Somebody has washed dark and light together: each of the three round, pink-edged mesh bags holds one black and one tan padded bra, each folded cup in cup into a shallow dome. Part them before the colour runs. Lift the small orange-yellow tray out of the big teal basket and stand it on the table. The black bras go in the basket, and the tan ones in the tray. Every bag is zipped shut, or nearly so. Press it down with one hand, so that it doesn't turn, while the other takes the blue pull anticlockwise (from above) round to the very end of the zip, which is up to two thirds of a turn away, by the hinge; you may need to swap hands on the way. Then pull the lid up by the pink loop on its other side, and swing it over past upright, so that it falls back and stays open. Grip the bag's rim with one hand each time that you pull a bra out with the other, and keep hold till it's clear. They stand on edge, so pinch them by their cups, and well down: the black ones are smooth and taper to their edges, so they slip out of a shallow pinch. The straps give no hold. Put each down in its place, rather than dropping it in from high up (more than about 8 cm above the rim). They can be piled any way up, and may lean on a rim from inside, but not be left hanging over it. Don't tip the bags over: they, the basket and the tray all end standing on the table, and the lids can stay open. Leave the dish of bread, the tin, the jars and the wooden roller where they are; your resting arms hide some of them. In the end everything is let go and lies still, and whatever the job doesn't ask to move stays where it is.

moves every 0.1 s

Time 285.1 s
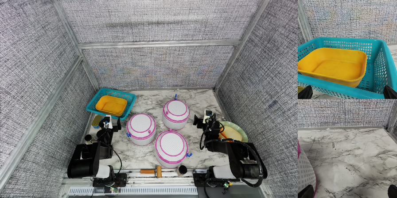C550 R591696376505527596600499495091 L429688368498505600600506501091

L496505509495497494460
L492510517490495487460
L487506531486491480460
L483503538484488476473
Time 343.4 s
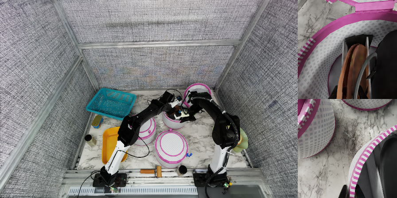C550 R551695362450585484469500595007 L542697394554573542549513414022

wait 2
L501502499
L501502499
L498496497497500502490
L496490494495500503490
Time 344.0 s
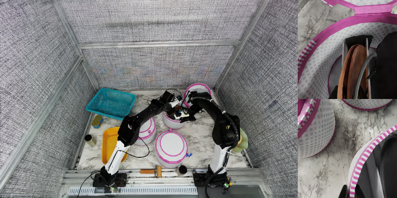C550 R551695362450585484469500595007 L543695394555572542549513414021

L497471496497499502490
L497461498498498501490
L490458494500495500490
L484460491500491500490
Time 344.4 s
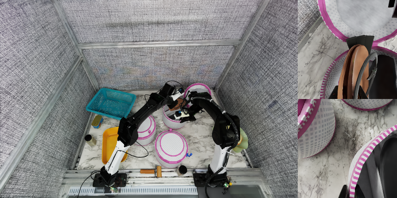C550 R551695362450585484469500595007 L544675395559566546550515415021

L467470477499484501490
L455463467501478500490
L442459457503474498490
L444451455508472495490
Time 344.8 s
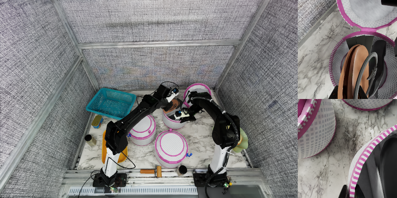C550 R551695362450585483469500595007 L529665382549567555563515424021

L440457458510474495490
L435466463509475498490
R499501501500501500494 L429477468507476501490
R499500502500502500494 L425483470506476503490
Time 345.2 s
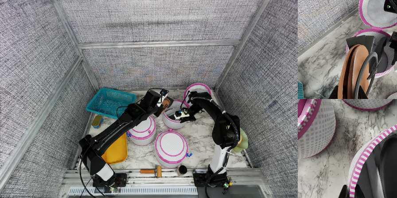C550 R551695362450585483469500595007 L510649367540558571578519440021

R491499499499506502494 L422491467504477505490
R484497495498510503494 L419496465503477507490
R476497492499514503494 L417502465502477508490
R470496488500516503494 L415506465501476509490
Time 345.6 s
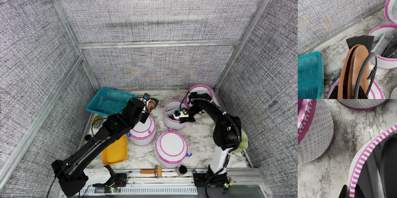C550 R550695361449585486479503598007 L487641354527552581587523457021

R465496487501516504494 L414513465500475510490
R465496488502516504495 L414518464500474510490
R470496490502514504495 L415531464498473510490
R473496492502512504495 L417541465496472511490
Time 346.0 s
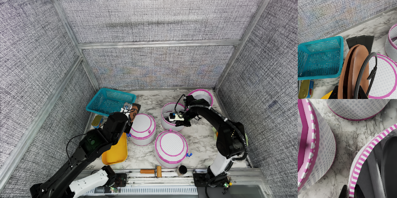C550 R542695355448585492492504600007 L463642340509549587593526475021

R481497496502508504495 L425556471492471514490
R487497498503505503495 L432567475489470517490
R494498503504504501495 L440575481487471521490
R498500504504503500495 L446580484486473524490
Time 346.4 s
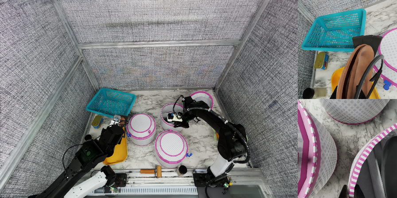C550 R540695353447585494497505600007 L446660332484556581594534494019

R499500505505502499523 L453580487488476524482
R499500505505501500523 L459577488490480523482
R500500502504501499517 L468570490494485519482
R502500496501501498500 L476562494497490515490
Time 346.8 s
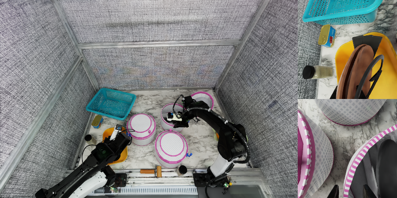C550 R539695355447584497498502600028 L436687328463563568586550500019

R504490493499501498500 L483548498500493510490
R506479490498501497500 L487538500502494507490
R507460493499501498500 L489523501503495506490
R508445497502501499500 L489514499502495507490
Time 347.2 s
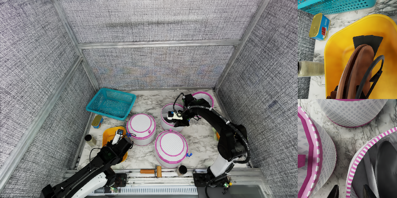C550 R539688355447585496497503600028 L435699327461563567586552501019

R508454499503501499500 L488506499502496508490
R507470497502501499500 L487503498501496508490
R507489493 L486503496500496509525
R505498493498502498500 L486503496500496509525
